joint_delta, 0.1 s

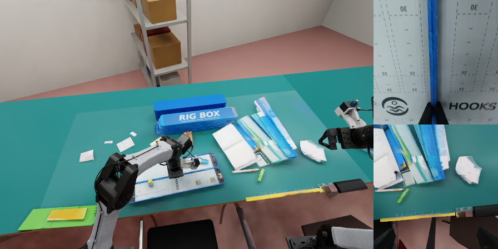R joints -13 76 98 -84 -7 -11, 274 -443 323, 47 1 -88, -1 -100 -2, 95. L joints -40 127 96 -60 0 41, 323 133 31, 1 1 -100, -99 -15 -1, 6. Camera -66 78 848, 65 -1 -76, -5 -100 -3

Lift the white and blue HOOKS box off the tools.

L495517495514493489494
